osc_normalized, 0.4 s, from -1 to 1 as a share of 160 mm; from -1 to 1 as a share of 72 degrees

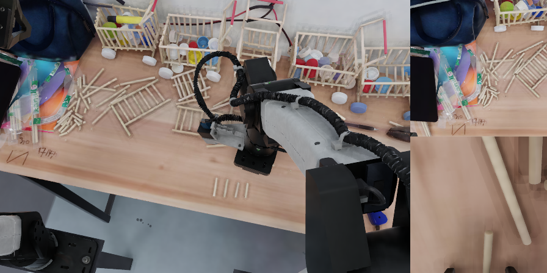R 252 -126 13, -1 -1 -100, 99 -13 -1, 35. L 274 279 293, 44 1 -90, 0 -100 -1, 94. Camera 20 -75 683, 36 7 -93, 20 -98 0

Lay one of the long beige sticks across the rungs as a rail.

[-0.010, -0.006, 0.000, -0.004, 0.000, 0.001, 1.00, 0.000, 0.000, 0.000, 0.000, 0.000, 0.000, -1.00]
